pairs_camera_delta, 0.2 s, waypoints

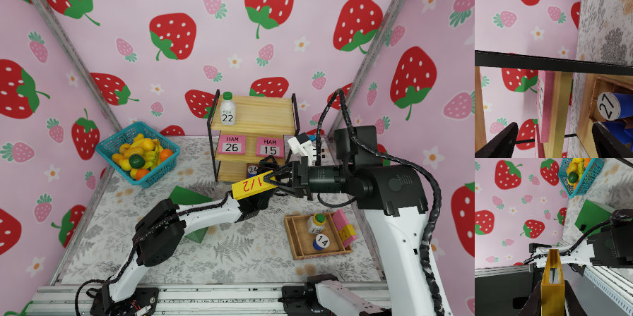R 75 52 457, -90 6 42, 40 47 79, 17. L 127 30 759, 31 -58 75, 6 80 59, 75. Camera 791, 0 -63 -77

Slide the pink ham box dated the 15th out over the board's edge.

R: grip=-17 | L: position x=+3 y=-16 z=+20 rotation rx=-0.4 ry=-0.4 rz=+0.7 grip=+1
